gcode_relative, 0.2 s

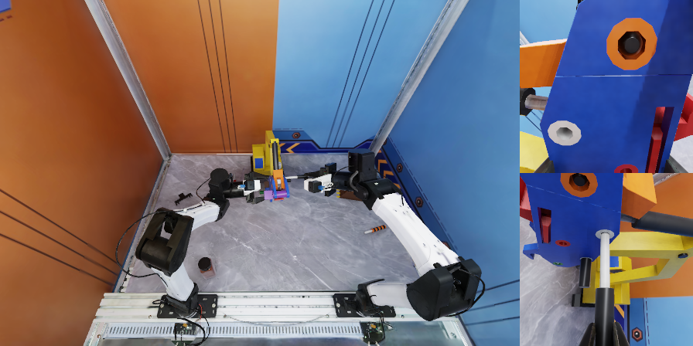R 346 -114 297, 49 76 -43, 60 6 80, 14. L 337 17 251, 9 -100 2, -86 -9 -51, 71. Camera -128 55 874, 65 0 -76, 0 -100 0

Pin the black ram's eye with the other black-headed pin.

T1 G91 G1 X-2.0 Y6.3 Z0.6 A0.4 B0.1 C0.7 S9.5
T2 G91 G1 X0.0 Y0.0 Z0.0 A0.0 B0.0 C0.0 S29.3
